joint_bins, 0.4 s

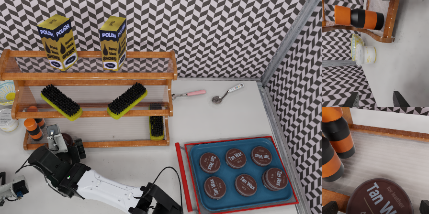R joints 60 160 136 -14 38 25, 430 231 45, 83 23 -50, 27 -96 0, 93. L joints 29 88 11 53 30 93, 328 391 76, 93 -5 -35, -36 -16 -92, 40. Camera 9 -3 895, 55 -11 -83, -6 -99 9

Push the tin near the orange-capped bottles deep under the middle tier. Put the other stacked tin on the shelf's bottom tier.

133 92 80 137 132 132 255 128 128 128 128 128 128 110
